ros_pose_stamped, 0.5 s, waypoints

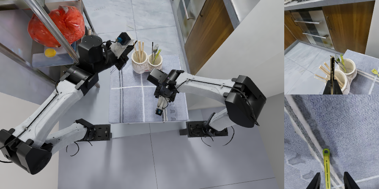R 174 -82 41, 1 2 -100, 38 92 2, 36. L 313 73 296, 63 -70 -34, -78 -58 -25, 5. Camera -43 43 804, 30 -2 -96, -4 -100 1
right_pose: {position: {x: 0.1735, y: -0.0822, z: 0.0405}, orientation: {x: 0.196, y: 0.981, z: 0.011, w: 0.003}}
right_gripper: {position: 0.0359}
left_pose: {position: {x: 0.3131, y: 0.0734, z: 0.2960}, orientation: {x: 0.695, y: -0.431, z: 0.553, w: 0.161}}
left_gripper: {position: 0.0050}

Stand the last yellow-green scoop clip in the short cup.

right_pose: {position: {x: 0.1669, y: -0.0892, z: 0.0388}, orientation: {x: 0.190, y: 0.982, z: -0.010, w: -0.003}}
right_gripper: {position: 0.0368}
left_pose: {position: {x: 0.3125, y: 0.0729, z: 0.2933}, orientation: {x: 0.696, y: -0.437, z: 0.544, w: 0.165}}
left_gripper: {position: 0.0000}
